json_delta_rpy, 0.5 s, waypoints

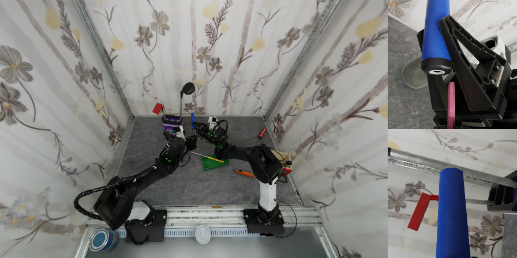R 450 58 244, 66 75 11, 25 -7 -97, 24. L 361 57 237, 82 -52 -25, -19 -64 75, 14. Camera -112 73 897, 63 -2 -78, -1 -100 1

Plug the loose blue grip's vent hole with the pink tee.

{"right": {"rotation": {"roll": -0.1, "pitch": 0.0, "yaw": -0.1}, "grip": 0.00}, "left": {"position": {"x": 2.1, "y": 4.3, "z": -6.0}, "rotation": {"roll": 0.5, "pitch": 1.0, "yaw": 0.9}, "grip": 0.00}}
